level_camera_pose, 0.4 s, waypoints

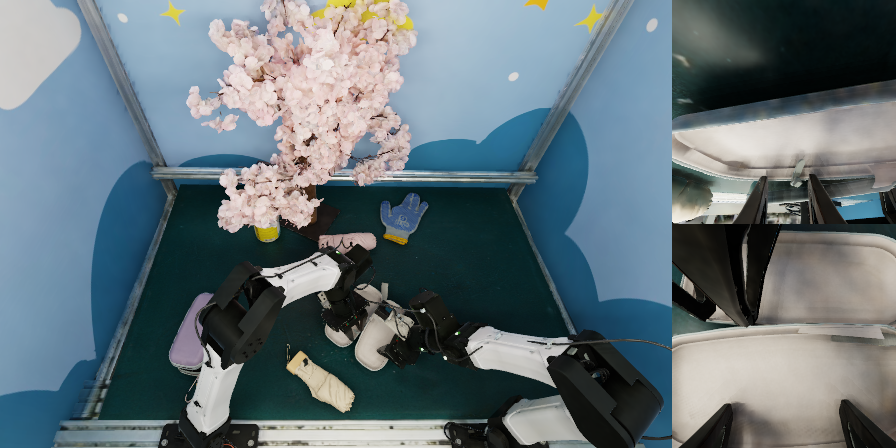R 157 872 347, -52 79 31, 53 1 85, 79. L 70 858 354, 31 91 -28, 76 -6 65, 28. Camera 891, 2 78 63, 100 -3 0
R539718337448579531553501585079 L518714339531591472576494565028

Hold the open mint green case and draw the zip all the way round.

R543723333453584528554503584080 L515715338526594477583491555028
